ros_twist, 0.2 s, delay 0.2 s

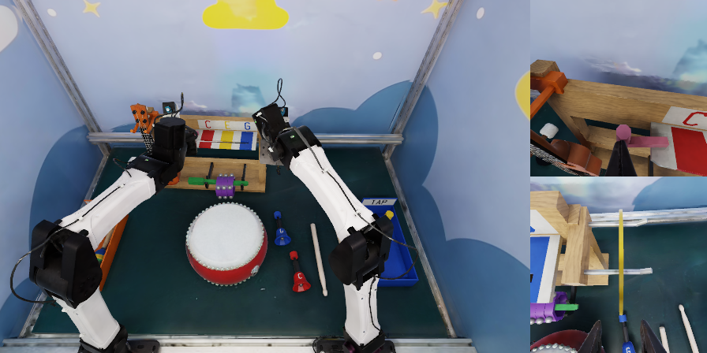R 459 -108 284, 67 -4 -74, -6 -100 0, 34. L 523 181 298, 93 13 -34, 14 -99 -1, 0. Camera -130 -60 893, 64 -1 -77, 0 -100 1

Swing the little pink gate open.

right_twist: {linear: {x: 0.000, y: 0.000, z: 0.000}, angular: {x: 0.00, y: 0.00, z: 0.00}}
right_gripper: {position: 0.034}
left_twist: {linear: {x: 0.000, y: 0.000, z: 0.000}, angular: {x: 0.00, y: 0.00, z: 0.00}}
left_gripper: {position: 0.000}
